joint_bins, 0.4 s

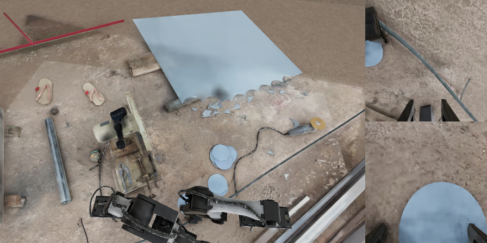R joints 84 180 48 82 7 -6, 51 3 21, 18 62 -76, 98 -10 16, 93. L joints -109 125 39 -5 0 0, -80 79 163, 0 1 -100, -95 32 0, 32. Camera -111 44 1224, 52 1 -85, 5 -100 2

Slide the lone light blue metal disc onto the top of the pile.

124 129 127 126 125 123 255 128 128 128 128 128 128 87
